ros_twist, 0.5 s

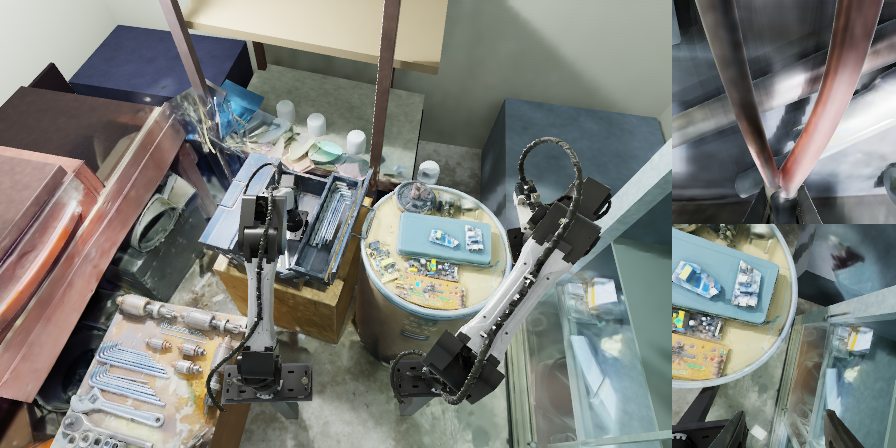R 191 -352 437, 42 -21 -89, 3 -97 24, 47. L 458 138 38, 5 -17 -98, 96 -27 9, 17. Camera -184 31 1135, 53 0 -85, -3 -100 -1

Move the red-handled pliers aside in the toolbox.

right_twist: {linear: {x: 0.000, y: 0.000, z: 0.000}, angular: {x: 0.00, y: 0.00, z: 0.00}}
right_gripper: {position: 0.048}
left_twist: {linear: {x: 0.000, y: 0.002, z: 0.006}, angular: {x: 0.00, y: 0.00, z: 0.00}}
left_gripper: {position: 0.029}
